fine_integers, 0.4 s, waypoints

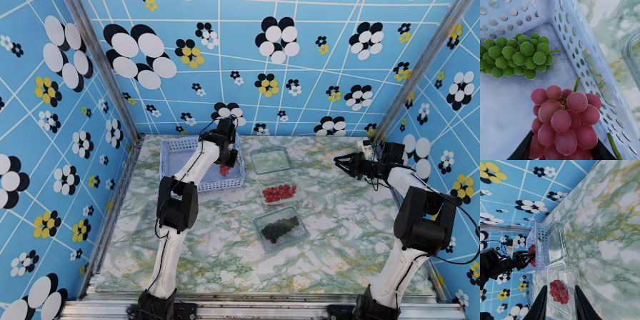R 498 -303 139, 54 75 -38, -1 -45 -89, 29. L 540 128 85, 40 -12 -91, -28 -96 0, 43. Camera -95 73 900, 62 0 -79, 1 -100 1
49837,-30345,13944,-19713,3684,-5767,2890,53978,12811,8504,29795,-4317,6511,4261

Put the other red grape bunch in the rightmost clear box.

49883,-30388,13980,-19702,3637,-5809,2996,53006,9802,15504,28754,-6816,7818,3784
